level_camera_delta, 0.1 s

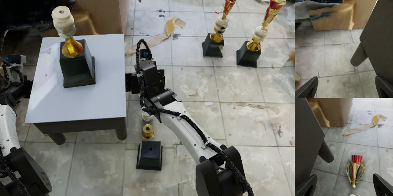R -22 679 521, -22 51 83, 98 9 20, 92. L -398 680 502, 20 49 85, 98 -13 -16, 92. Camera 910, 0 85 53, 100 0 0

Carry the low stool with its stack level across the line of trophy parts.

R479481489501496503502 L529487498501505497502
